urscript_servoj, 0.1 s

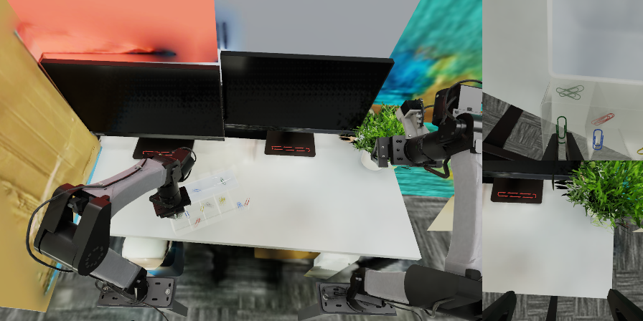R joints -13 78 100 -84 -5 -12, 284 -353 321, 47 0 -88, 1 -100 1, 92. L joints -22 90 56 -62 0 -48, 216 231 66, -10 5 -99, 44 -89 -9, 9. Camera -100 22 838, 57 1 -82, 3 -100 1
servoj([-0.2196, 1.3536, 1.7378, -1.4575, -0.0902, -0.2075]) # right
rq_move(0) # right
servoj([-0.3765, 1.5648, 0.9793, -1.0844, 0.0001, -0.8369]) # left
rq_move(231) # left

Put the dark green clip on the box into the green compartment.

servoj([-0.3653, 1.5052, 0.9865, -1.0557, 0.0098, -0.8167]) # left
rq_move(243) # left
